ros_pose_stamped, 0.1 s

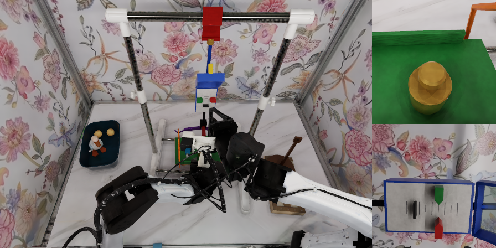R 299 -22 398, 97 25 -1, 1 2 100, 40. L 330 -16 96, 88 -9 -47, -11 -99 -2, 59. Camera -129 59 887, 64 0 -77, -1 -100 0
right_pose: {position: {x: 0.2989, y: -0.0217, z: 0.3979}, orientation: {x: 0.432, y: 0.566, z: 0.552, w: 0.433}}
right_gripper: {position: 0.0404}
left_pose: {position: {x: 0.3296, y: -0.0160, z: 0.0961}, orientation: {x: 0.856, y: -0.054, z: 0.514, w: 0.020}}
left_gripper: {position: 0.0593}

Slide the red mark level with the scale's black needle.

right_pose: {position: {x: 0.2989, y: -0.0217, z: 0.3978}, orientation: {x: 0.432, y: 0.566, z: 0.553, w: 0.433}}
right_gripper: {position: 0.0397}
left_pose: {position: {x: 0.3196, y: -0.0066, z: 0.1081}, orientation: {x: 0.850, y: -0.041, z: 0.525, w: 0.015}}
left_gripper: {position: 0.0602}
